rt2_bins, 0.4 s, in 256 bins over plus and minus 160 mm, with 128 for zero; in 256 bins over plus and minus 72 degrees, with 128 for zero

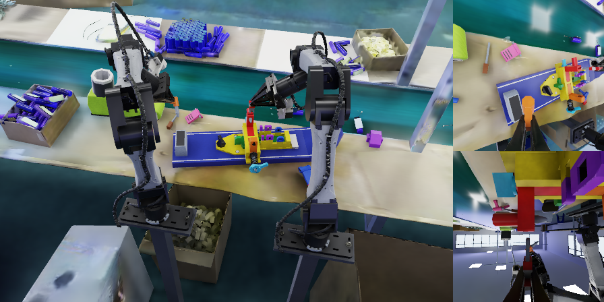R 355 3 154, -22 84 -50, -97 -25 0, 9. L 282 243 189, 40 -42 -81, 1 -89 46, 7. Camera -579 -89 970, 66 12 -74, 19 -98 0

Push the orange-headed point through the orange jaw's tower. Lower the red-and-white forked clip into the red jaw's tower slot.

0 129 128 127 128 128 128 255 128 128 128 128 128 128 255
